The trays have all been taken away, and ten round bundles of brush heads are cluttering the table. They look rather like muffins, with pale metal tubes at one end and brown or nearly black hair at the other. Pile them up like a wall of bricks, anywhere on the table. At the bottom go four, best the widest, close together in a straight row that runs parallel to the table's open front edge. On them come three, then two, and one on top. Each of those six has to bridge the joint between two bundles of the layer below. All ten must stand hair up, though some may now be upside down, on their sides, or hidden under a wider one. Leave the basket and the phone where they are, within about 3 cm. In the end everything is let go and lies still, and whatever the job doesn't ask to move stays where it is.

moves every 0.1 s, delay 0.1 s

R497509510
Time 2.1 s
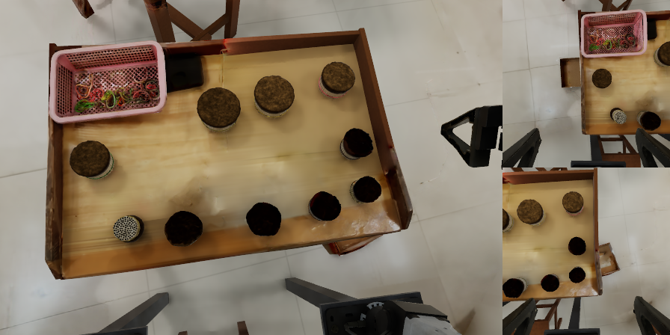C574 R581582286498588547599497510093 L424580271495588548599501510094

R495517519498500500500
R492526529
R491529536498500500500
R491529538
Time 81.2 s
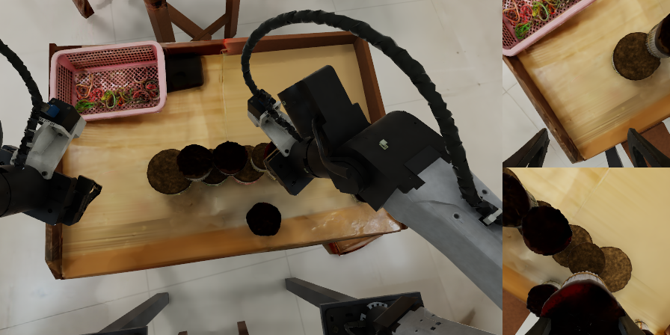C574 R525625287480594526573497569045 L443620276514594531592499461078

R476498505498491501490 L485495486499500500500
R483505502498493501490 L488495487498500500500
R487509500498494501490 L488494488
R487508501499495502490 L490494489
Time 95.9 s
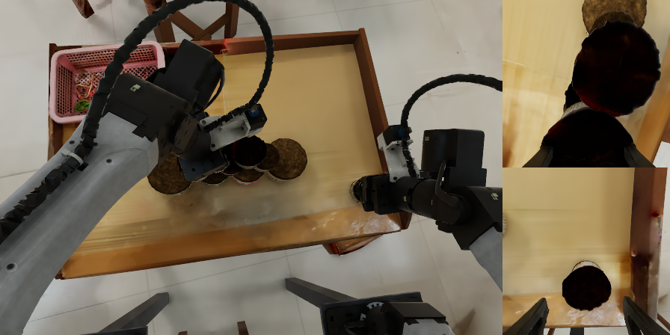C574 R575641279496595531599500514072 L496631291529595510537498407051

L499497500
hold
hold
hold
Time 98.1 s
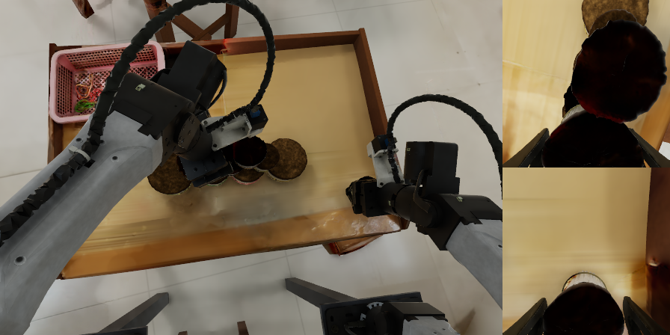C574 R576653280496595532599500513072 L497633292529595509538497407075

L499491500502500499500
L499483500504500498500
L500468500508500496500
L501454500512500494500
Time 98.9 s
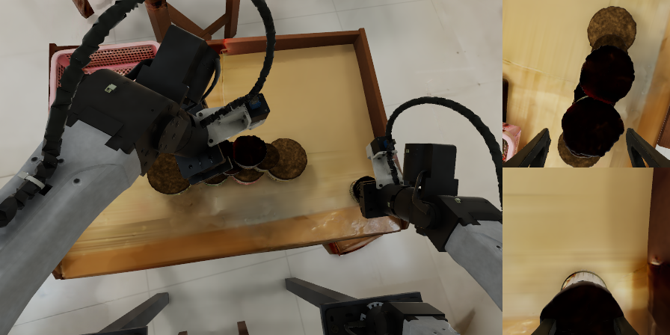C574 R576654279497595531599499513038 L497621292533593518538505408075

R500488500504500500489 L471483487499489499500
R500476500508500500489 L462485486500486499500
R500465500508498500490 L457491484499485500500
R499459500505496500490 L458495483499485500500
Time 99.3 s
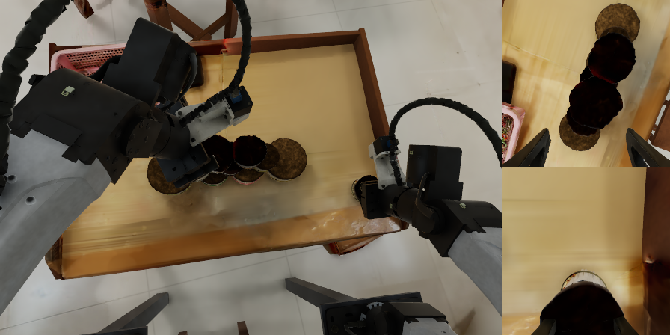C574 R576650279497593536599498513038 L489617290531593521547504412075

R491459500500491500490 L464498485499486500500
R484455503499487500490 L468499486499488500500
R478455502499485501490 L472498488500489499500
R469461500498483501490 L473499488500490499500
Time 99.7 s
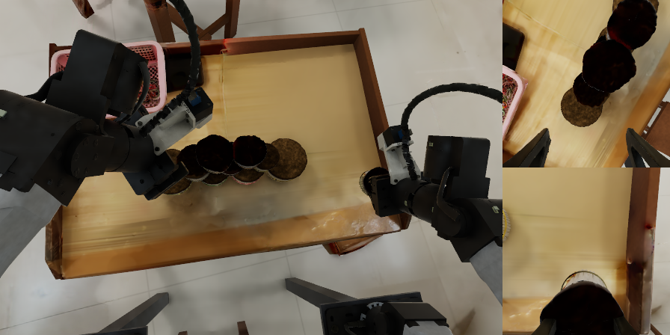C574 R575638281496592538598496521038 L478616286528593523559503419075

R463467499497482501490 L472499488500490500500
R459472500497482501490 L473498489500490500500
R458478501496483501490 L473499489500490500500
R457481502497484501490 L473500487499490500500
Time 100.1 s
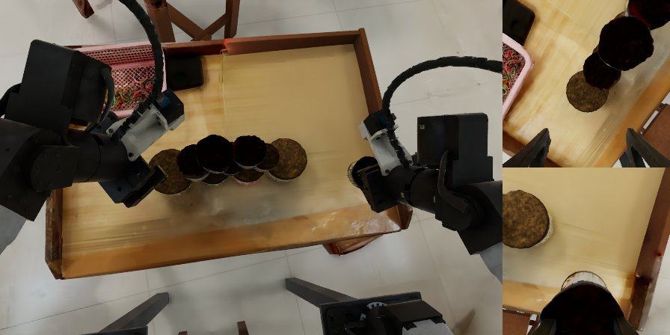C574 R563629282489593536592496539038 L470617284525593525567502425075

R457482503497485501490 L473500487499490500500
R456481505498485501490 L473500487499490500500
R457480506498485501490 L473500487499490500500
R457480506499485501490 L473501486499490500500
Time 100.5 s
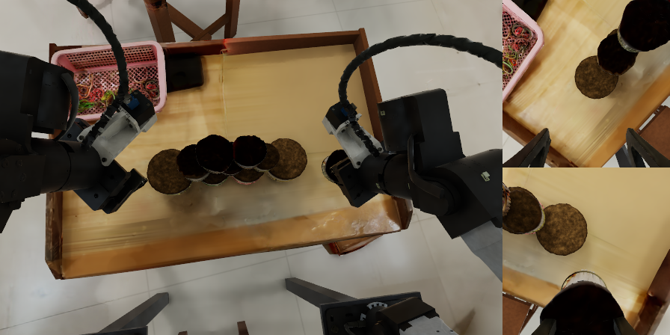C574 R550624284484594531583496556038 L461617281523594526574501433075

R457480505499485501490 L473501486499490500500
R456480505498484501490 L474501486500490500500
R455481505498484501490 L474501486500490500500
R455481504498484501490 L474501486499490500500
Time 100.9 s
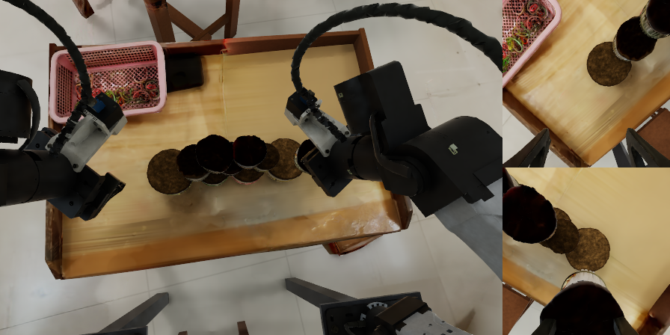C574 R536620287479594527573496569038 L453617279520594528581501441075

R455482502498484501490 L474501486499491500500
R456482502497483501490 L475502486499491500500
R456484502497483501490 L476503485499491500500
R457487501497483500490 L477502485499492500500
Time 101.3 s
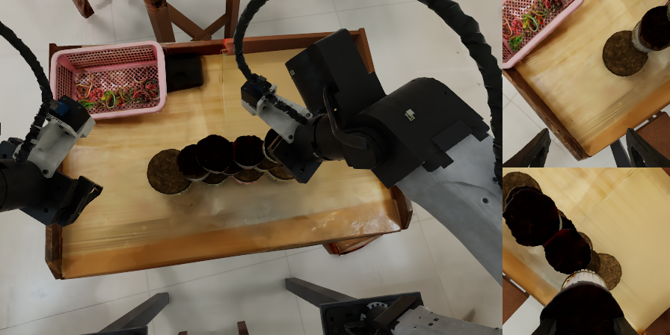C574 R524616290476594523562496579038 L445617277517594529587500450075

R461490499497485500490 L479501487500493500500
R470492497497488500490 L484501489500495500500
R479501497497490501490 L487502489500497500500
R486507496497492501490 L489502490500498500500
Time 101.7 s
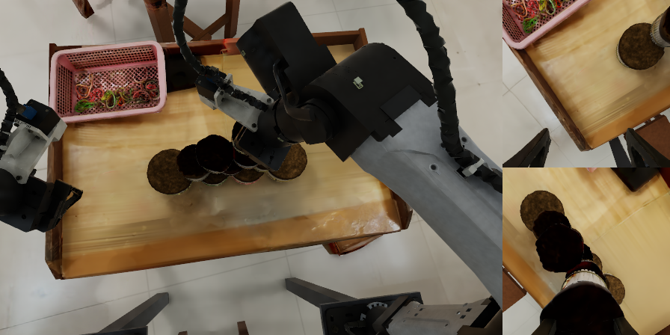C574 R511613292473595518548497588038 L437617274513595529591500460075

R488510496497493501490 L490502490500498500500
R488511497498494501490 L492501491500498500500
R488510498498495502490 L494501491
R489510498498496502490 L495501492500499499500
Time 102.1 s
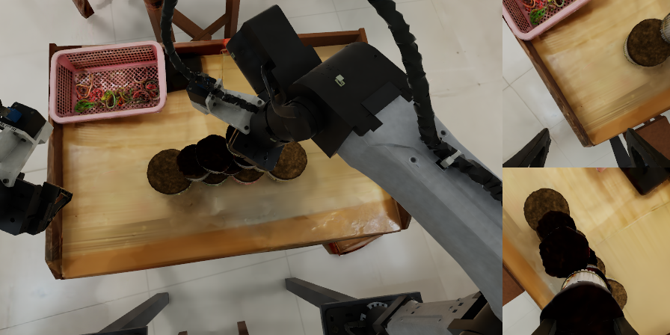C574 R509616292473595515543497590038 L433618273512595529593500463075

R489511498498496502490 L495501492
R489511498498496501490 L496501492500499499500
R488511498498496501490 L496501492
R490508498498497502490 L498500493
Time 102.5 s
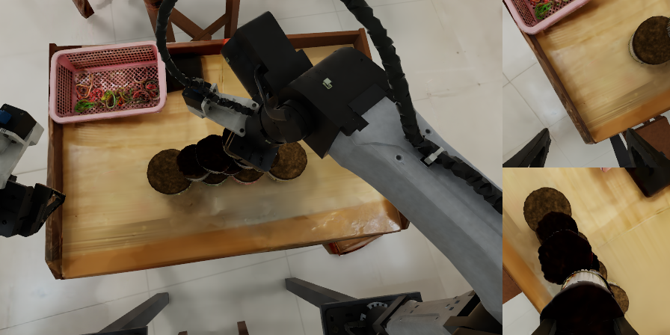C574 R507618292473595514541498591038 L431618272511595529594499466075

R492505498498498502490 L500500494
R494502498498498502490 L502500495
R494502498498498502490 L503500496
R494502498 L503500496
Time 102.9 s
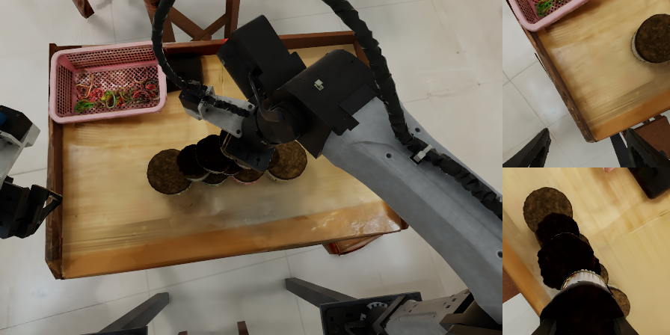C574 R506619292473595514540498592038 L430618271511595528594499466075

R494502498 L503500496
R495501498 L502500497
R496500499
R497498499
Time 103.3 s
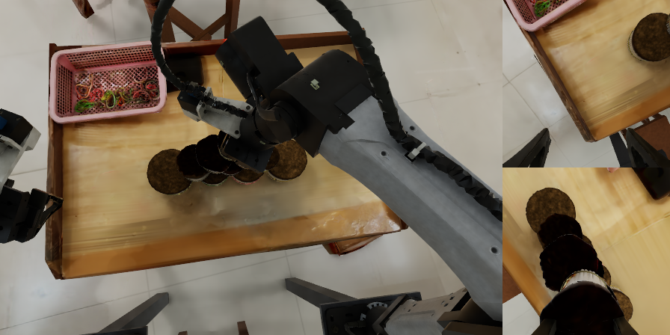C574 R506620292472595512539500592038 L431618270512595529594499465075

R498498500
R499498500
R499498501
R500498501
R500498501
R500498501
R500498501
R500498501
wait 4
R501504500499500499490
R501508500498500498490
R501508500
R501507500
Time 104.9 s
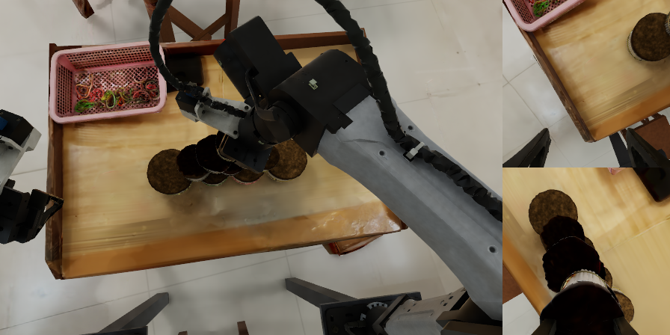C574 R505621292471595511538501592038 L431618270512595529594499465075

R501504499
R501502499
R501502499
R501503499
R502503499499501499529
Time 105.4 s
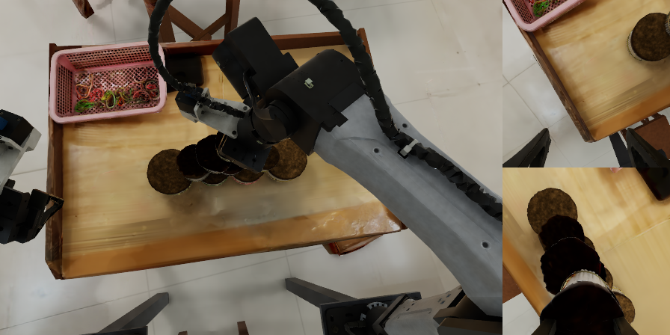C574 R505621292472595511538501592038 L431618270512595529594499465075

R502503499499501499529
R502502499500501499520
R501502499
R501502499
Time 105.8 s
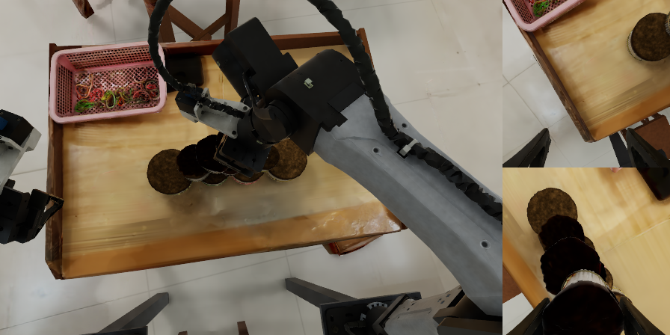C574 R505621292472595511538501593066 L431618270512595529594499465075

R502502499
R502494500502500500500
R502486500504501502500
R501471500507500506500
R501457500511500509500
R507451500510502509508
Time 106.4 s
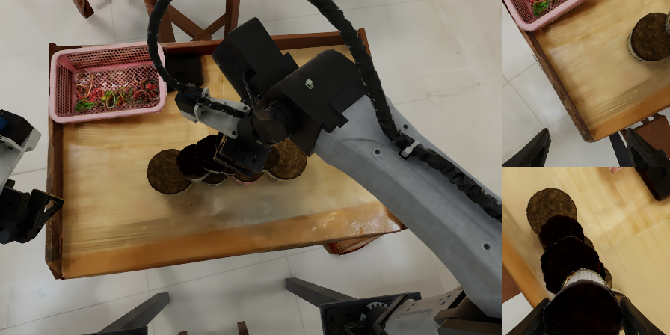C574 R505620292471595512538500593066 L431618270512595529594499465075

R513451499508505507508
R527468498504508503505
R539483497501511501500
R550492496499514500500
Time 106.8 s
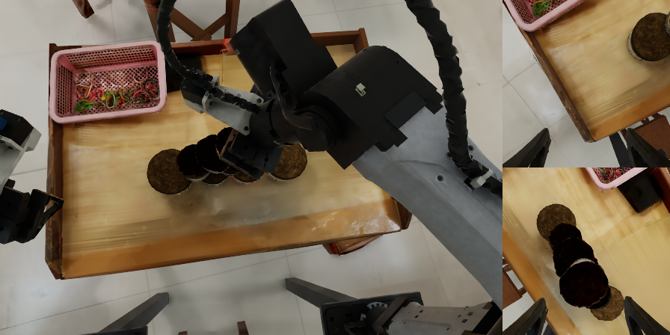C574 R508609291466592520541495591074 L431618270512595529594499465075

R539496495499511500500
R536499495499510500500
R537501495499510500500
R545504494499512500500
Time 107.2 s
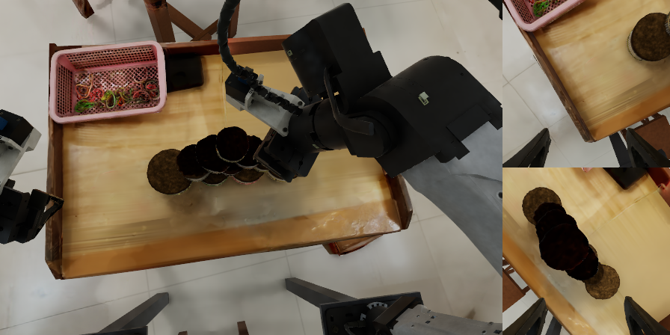C574 R520609290470593521550497586074 L431618270512595529594499465075

R535499497501510501500
R533498496501510501500
R535500496501510501500
R543504495500512501500
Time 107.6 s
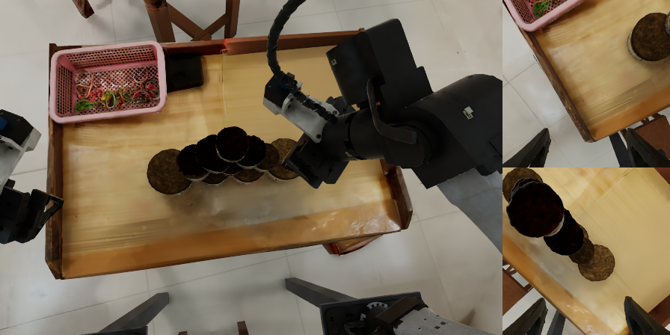C574 R530611288473594522558498581075 L431618270512595529594499465075

R533501497501509501500
R531499496502508501500
R533501495501508501500
R541505493500510501500
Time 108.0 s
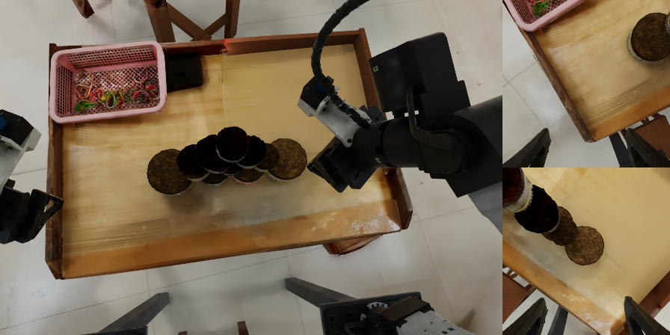C574 R543613287476594524569499573075 L431618270512595529594499465075

R532502495501507501500
R529502494501506501500
R532503493501506501500
R537504492500507501500
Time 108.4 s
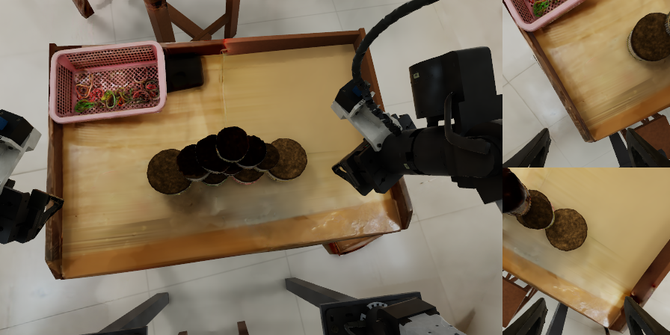C574 R555615286480595526577499564075 L431618270512595529594499465075

R530502493500506501500
R522501493500503501500
R518502492500502502500
R518503491500503502500
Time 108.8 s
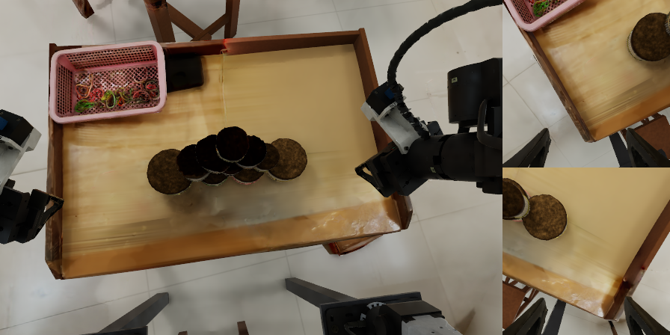C574 R565617285483595527582498557075 L431618270512595529594499465075

R517502492500503502500
R512500493
R509500494501500501500
R507500493500500501500
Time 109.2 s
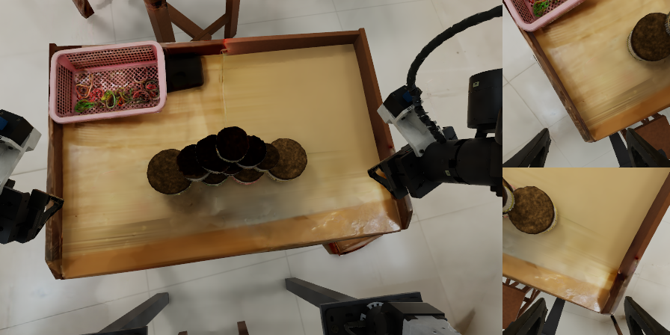C574 R571618285485595527585499553075 L431618270512595529594499465075

R507501493500501501500
R508500494
R508500493500501502500
R505500494
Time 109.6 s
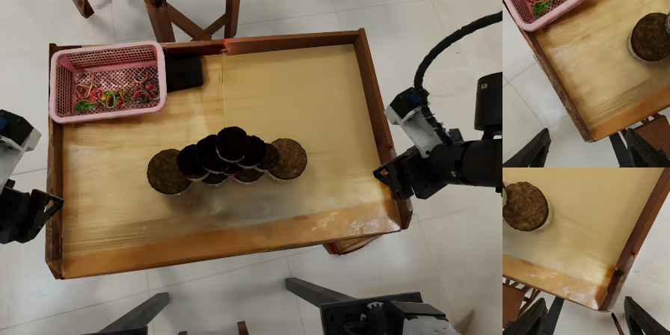C574 R574618284485595527586499551075 L431618270512595529594499465075

R501499494
R499499494
R498499494
R498499494
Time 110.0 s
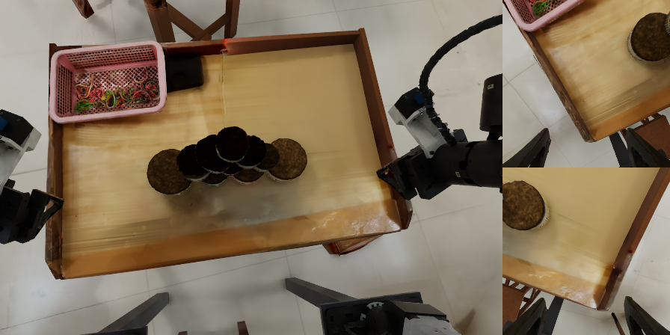C574 R575618284486595527586499550075 L431618270512595529594499465075

R498499494
R499499495
R499499496
R500500498
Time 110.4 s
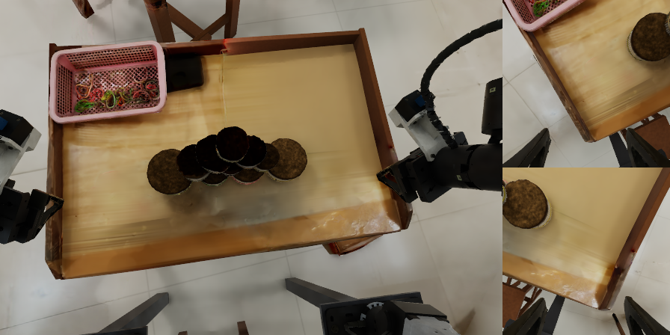C574 R575618283484595527586500551075 L431618270512595529594499465075

hold
hold
hold
hold
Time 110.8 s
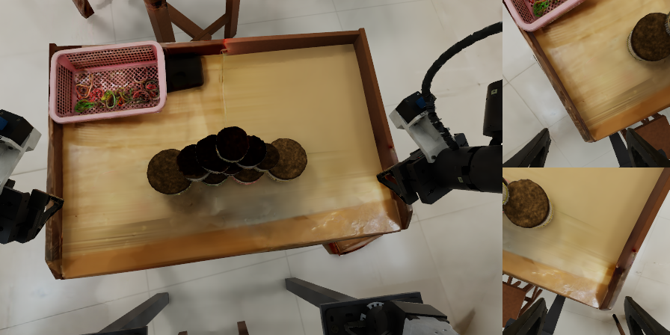C574 R574618283483595527586500551075 L431618270512595529594499465075

hold
hold
hold
hold
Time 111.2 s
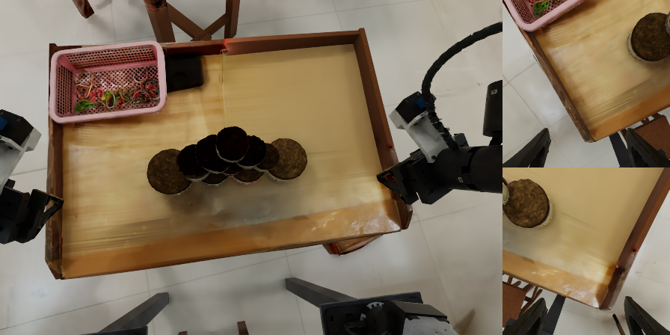C574 R574618283483595527586501551075 L431618270512595529594499465075

hold
hold
hold
hold
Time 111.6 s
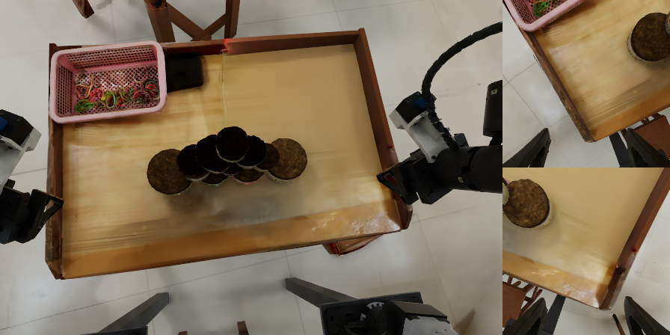C574 R574618283483595527586501551075 L431618270512595529594499465075

hold
hold
hold
hold
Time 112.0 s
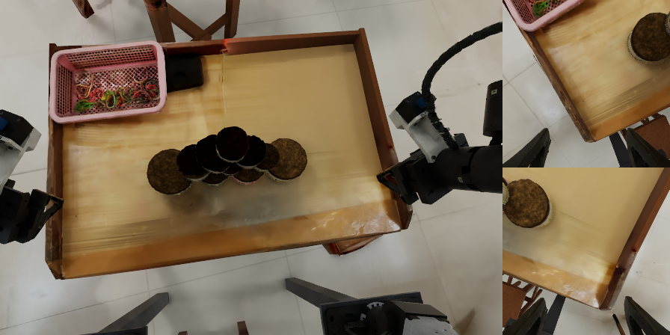C574 R574618283483595527586501551075 L431618270512595529594499465075

done
